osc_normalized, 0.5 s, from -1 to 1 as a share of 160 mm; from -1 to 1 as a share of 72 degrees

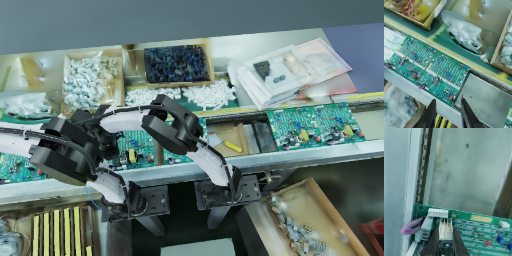R 185 257 272, -4 23 -97, 98 19 1, 15. L 188 534 499, 56 31 -76, 49 -87 1, 29. Camera -202 3 1106, 49 -7 -87, -12 -99 1

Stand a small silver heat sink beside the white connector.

[0.000, 0.000, 0.000, 0.000, 0.000, 0.000, 0.35, -0.004, -0.003, 0.003, 0.000, 0.000, 0.000, 0.36]
